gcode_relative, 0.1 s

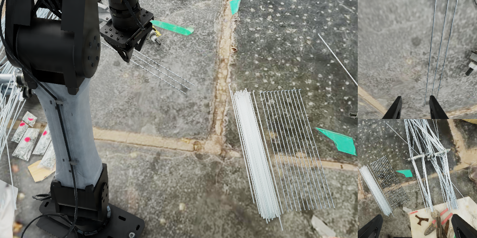R 274 -251 310, 47 2 -88, 2 -100 -2, 95. L 343 312 84, -3 -1 -100, 98 -17 -2, 39. Camera -79 -3 694, 44 21 -87, 43 -90 0

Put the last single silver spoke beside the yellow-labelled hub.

T2 G91 G1 X0.3 Y0.1 Z0.5 A0.0 B-0.2 C0.0 S39.8
